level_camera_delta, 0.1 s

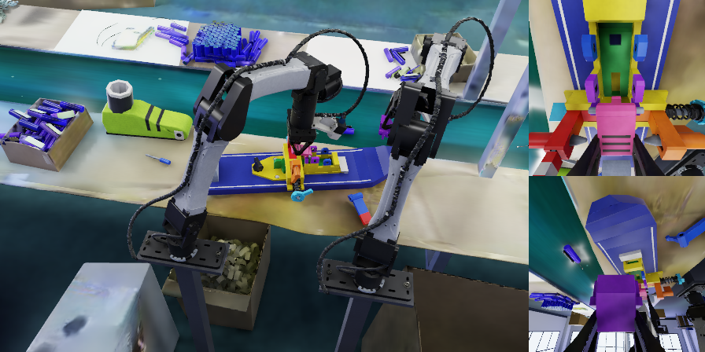R 309 787 895, -46 88 15, -29 1 -96, 34. L 87 865 880, -6 100 0, 6 0 -100, 33. Camera 970, 0 74 67, 100 0 0

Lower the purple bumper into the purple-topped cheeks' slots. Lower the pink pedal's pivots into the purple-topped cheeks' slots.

R500500500500500500466 L500510500499500501467
